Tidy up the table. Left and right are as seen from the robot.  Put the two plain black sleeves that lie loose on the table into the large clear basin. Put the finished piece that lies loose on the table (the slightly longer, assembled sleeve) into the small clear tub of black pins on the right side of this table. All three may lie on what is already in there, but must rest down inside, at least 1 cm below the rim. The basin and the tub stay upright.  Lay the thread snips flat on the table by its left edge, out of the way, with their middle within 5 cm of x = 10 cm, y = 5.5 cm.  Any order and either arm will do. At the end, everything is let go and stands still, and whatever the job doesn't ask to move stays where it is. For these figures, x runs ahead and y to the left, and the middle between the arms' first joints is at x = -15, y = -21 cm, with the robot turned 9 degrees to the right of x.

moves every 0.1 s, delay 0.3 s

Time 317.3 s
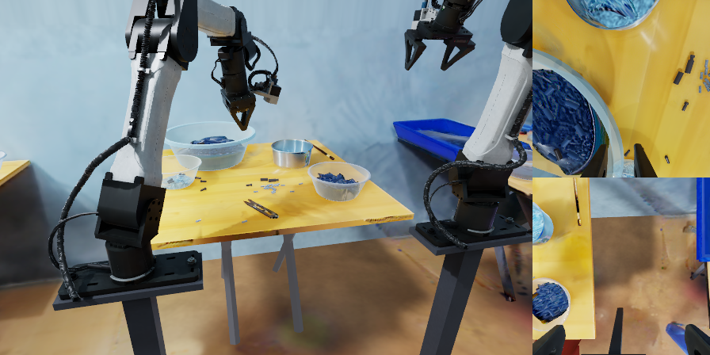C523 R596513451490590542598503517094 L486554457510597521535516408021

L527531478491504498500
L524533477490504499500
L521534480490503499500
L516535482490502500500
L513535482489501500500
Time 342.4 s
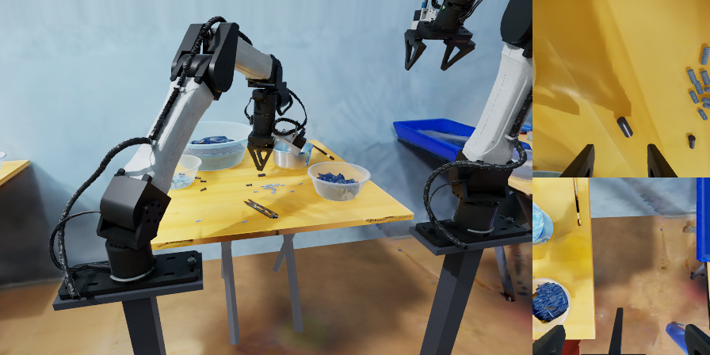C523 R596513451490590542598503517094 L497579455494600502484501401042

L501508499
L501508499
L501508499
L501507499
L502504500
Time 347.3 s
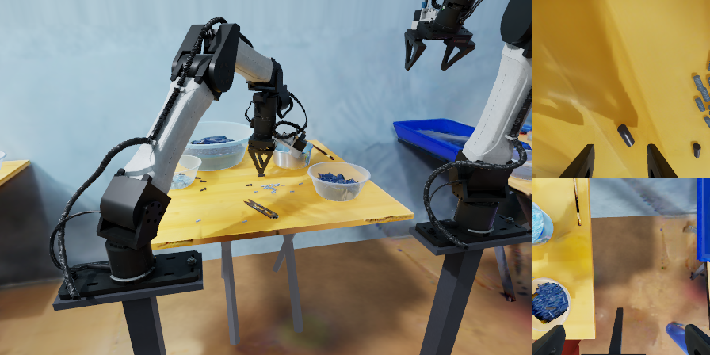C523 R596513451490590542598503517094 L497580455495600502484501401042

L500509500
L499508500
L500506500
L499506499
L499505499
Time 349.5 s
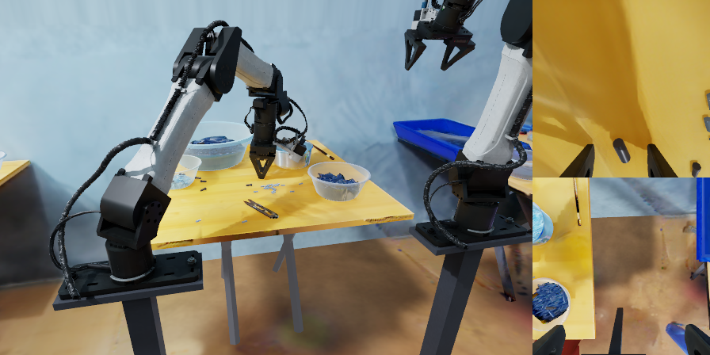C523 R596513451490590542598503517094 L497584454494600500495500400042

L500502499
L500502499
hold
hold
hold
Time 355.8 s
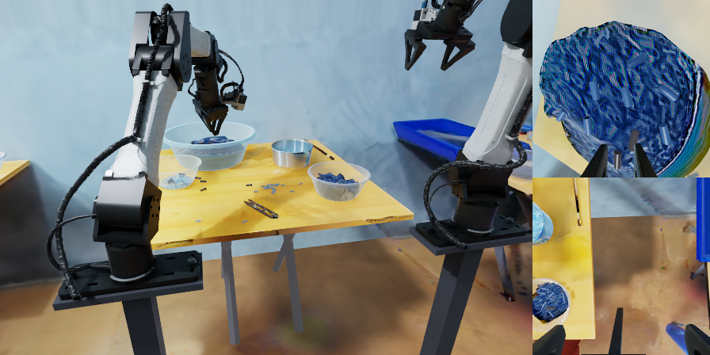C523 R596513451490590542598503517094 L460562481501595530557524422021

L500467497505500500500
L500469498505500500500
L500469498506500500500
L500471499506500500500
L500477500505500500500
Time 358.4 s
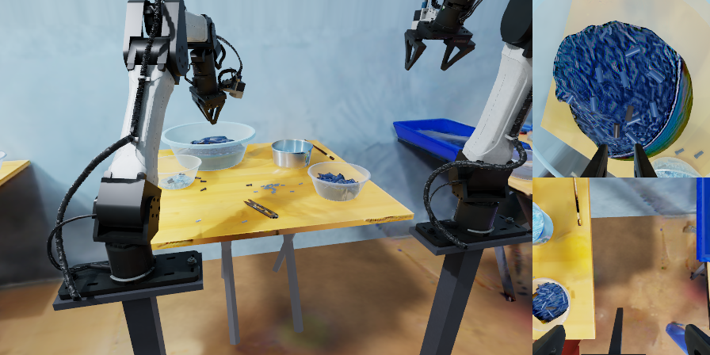C523 R596513451490590542598503517094 L460556476501596528562522424021

L521470460501473492500
L519477458500472493505
L518483458498471494505
L518487455497471494507
L518487455497471495505
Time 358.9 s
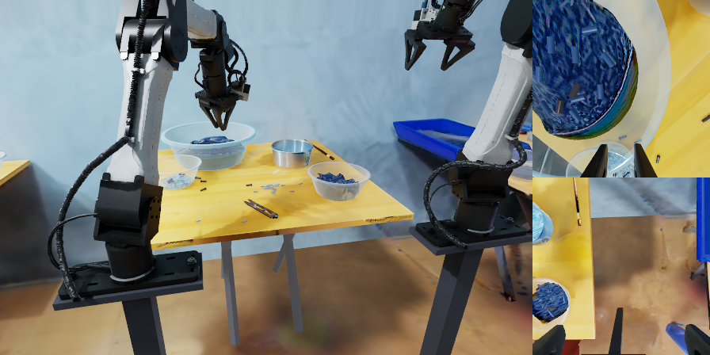C523 R596513451490590542598503517094 L470552461502597524582512443023

L517488454496470495506
L516488454497470495500
L515490453496470496506
L514491452496470496505
L514492453496470497507
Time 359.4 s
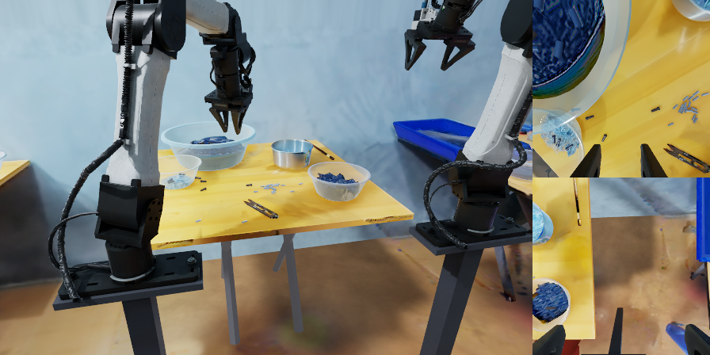C523 R596513451490590542598503517094 L480552445502598518596503472033

L514495452496470497500
L513497452495470498506
L513499452495470498500
L512502454495469499500
L511505454495469499500
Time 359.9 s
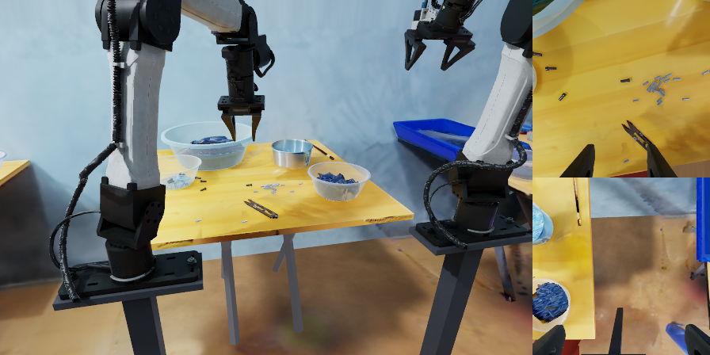C523 R596513451490590542598503517094 L488553429501599511600498504043

L510510457495469499500
L510515459496469499500
L509520468497470498500
L508521477498473497500
L507516486499477496500
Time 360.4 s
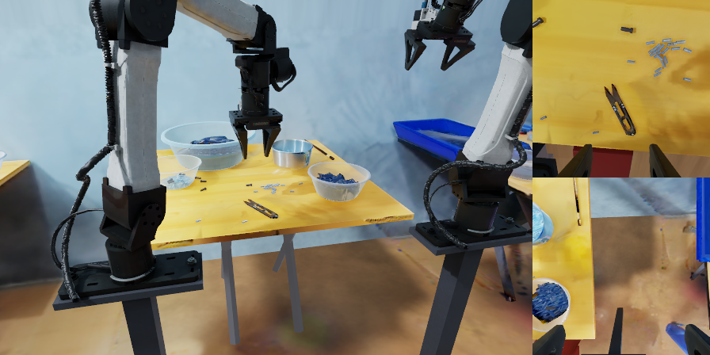C523 R596513451490590542598503517094 L494559413497600503593502537045

L506514492500483496500
L506513494500488496500
L504513494500492497500
L503512494499494498500
L502511494499496498500
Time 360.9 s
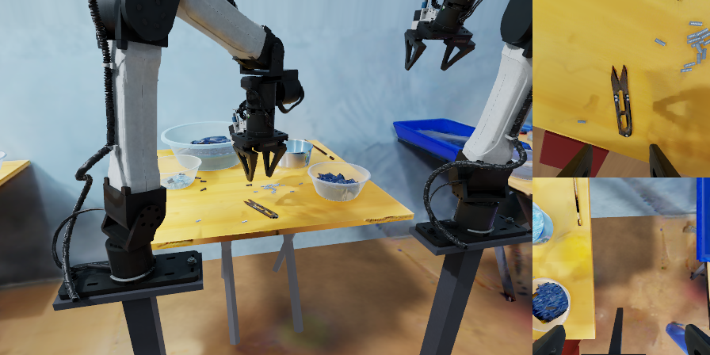C523 R596513451490590542598503517094 L496568408497600500581502559045

L502511493498497499500
L501512492497498499500
L501512492497498500500
L500512492497498500500
L500509492497498500500
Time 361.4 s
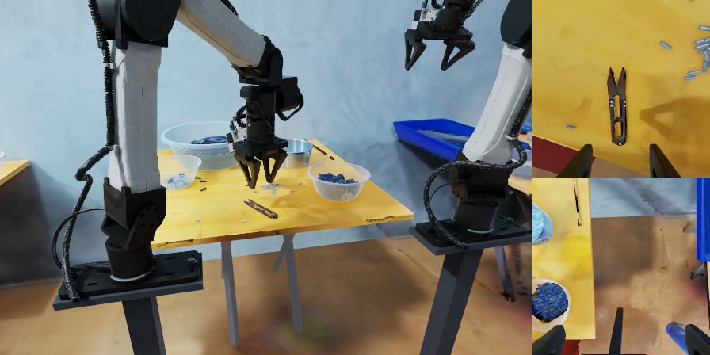C523 R596513451490590542598503517094 L497571408499600502577500564045

L500506492
L499504492
L499504491497500500500
L498504491497500500500
L499502492
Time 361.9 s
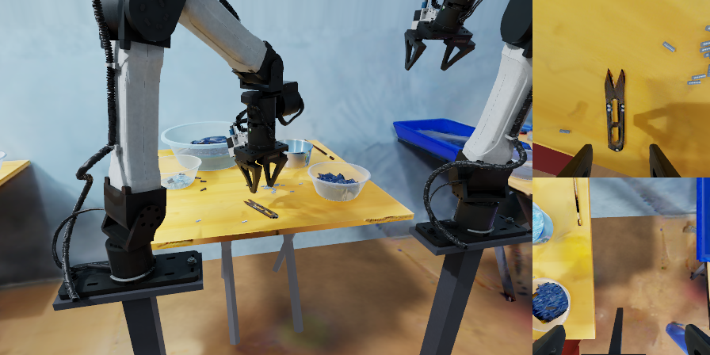C523 R596513451490590542598503517094 L497573408500600502576499566045

L500500495
L500499497
L499499498
L499499499
hold
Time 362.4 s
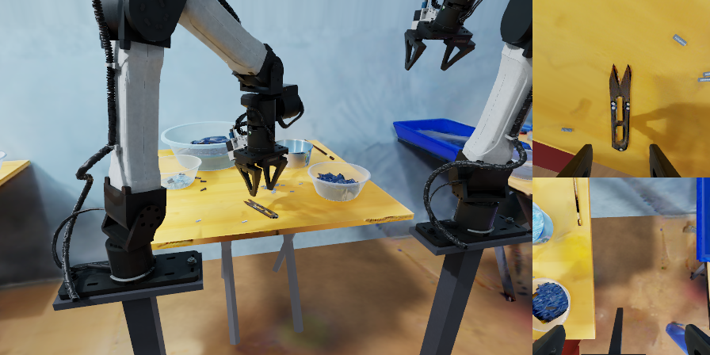C523 R596513451490590542598503517094 L497574406500600499576501566045

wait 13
L499505502
L499512505
L499518505
L501522506
L503520506
L503520507
L503519507
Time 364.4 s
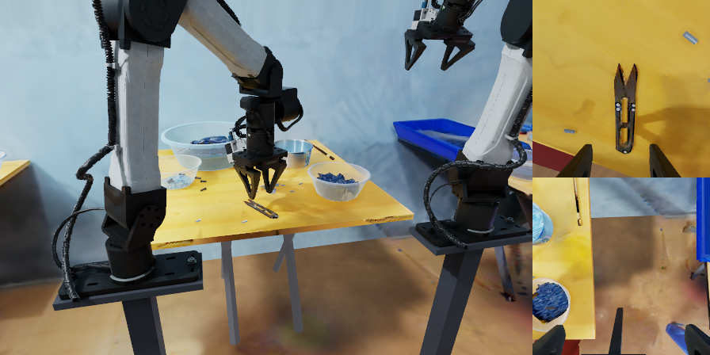C523 R596513451490590542598503517094 L496576405499600498575502566045

L502519506
L502519505
L502519504
L503519503
L503518503
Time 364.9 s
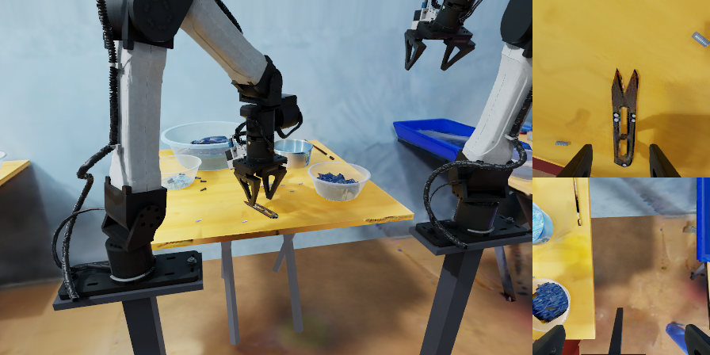C523 R596513451490590542598503517094 L496580405500600499575501566045

L502515504
L502512504
L502511504
L502511504
L502511504
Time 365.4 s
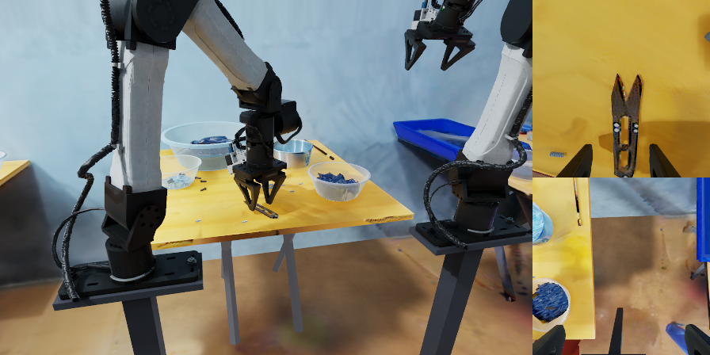C523 R596513451490590542598503517094 L496582405500600499576501566045

L501509503
L500505502
L500503502
L500503502
L501503502500500500463
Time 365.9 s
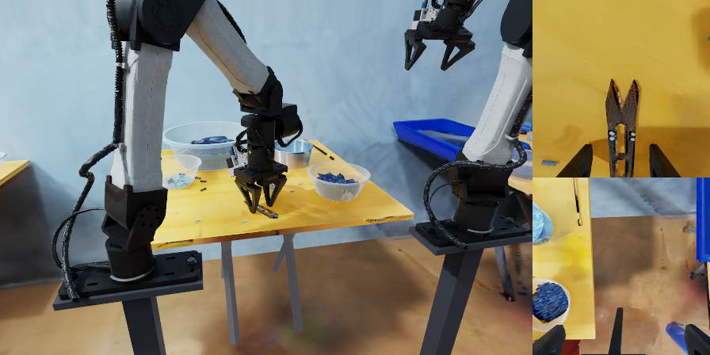C523 R596513451490590542598503517094 L497584406499600499575501566045

L501503501500500500463
L500503500500500501482
L499503499499500501493
L498503500499500501493
L498503500499500501493
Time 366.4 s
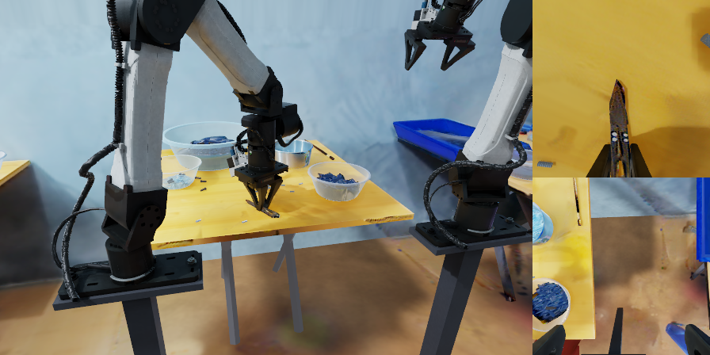C523 R596513451490590542598503517094 L497584406500600500576500566015

L498503499
L499503499
L499503499
L499503499
L493486498
L487470497
L474465495
L463461495
L458463495
L465475490
L463484486498504502490
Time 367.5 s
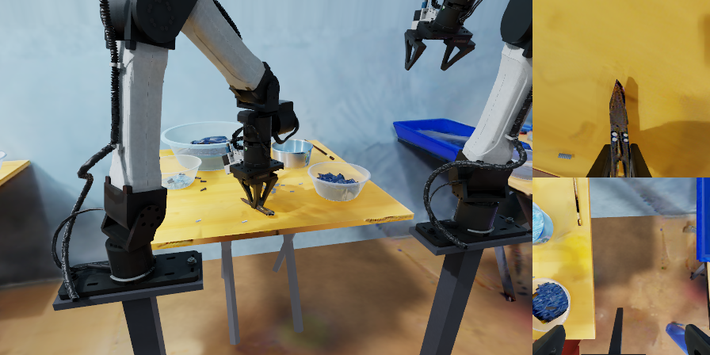C523 R596513451490590542598503517094 L492579406500600499574501567015

L460487487498504502490
L453485487499504501490
L464484490500504500490
L466487489500505500490
L463491489500505501490
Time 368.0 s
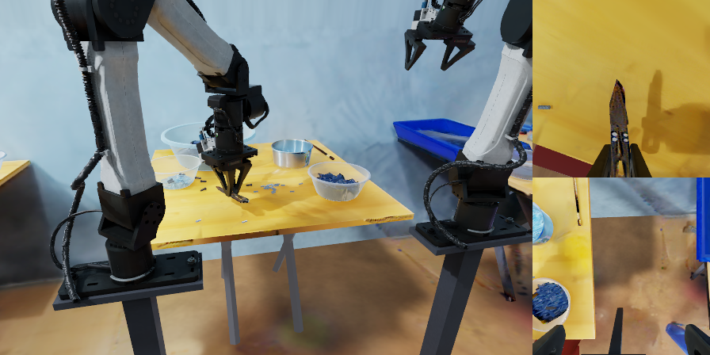C523 R596513451490590542598503517094 L477574404500600499573501568015

L455493487499504501490
L465492489500504500490
L467495490500506500490
L465500490500506500490
L460503489500506500490
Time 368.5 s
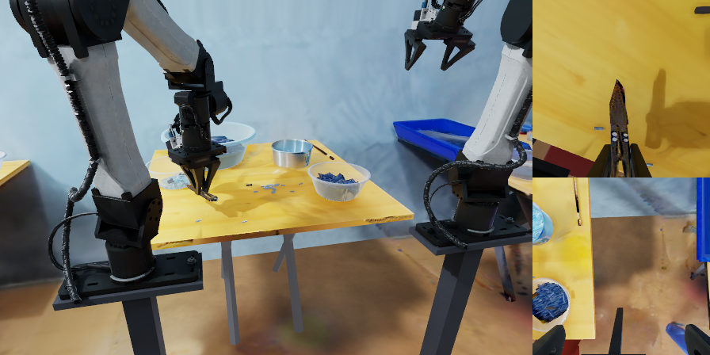C523 R596513451490590542598503517094 L461572402500600499572501570015

L471500492501506500490
L479504497503507500490
L483507500504507500490
L483510501504505500490
L484508503505504500490
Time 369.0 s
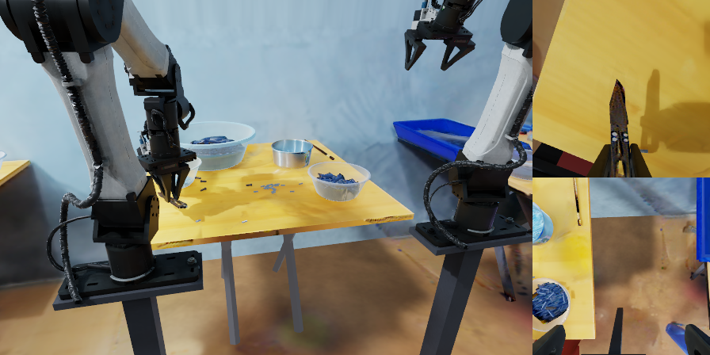C523 R596513451490590542598503517094 L449575398500600495573503568015

L489504506505504500490
L493505506505504500490
L495505506504503500490
L496507505503503500490
L496506505503502500490
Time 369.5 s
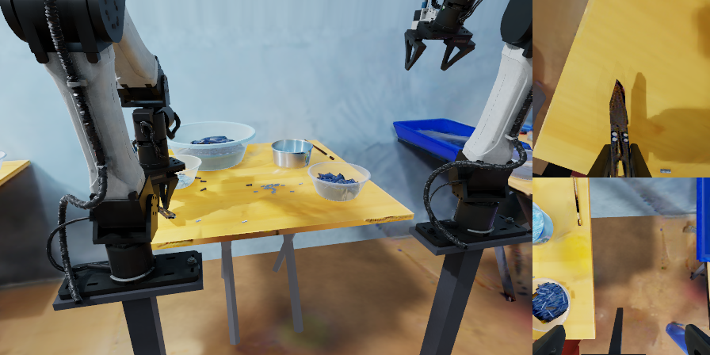C523 R596513451490590542598503517094 L444580396500600496574502567015

L497507505503502500490
L497507504
L497505505
L498501505
L498499505
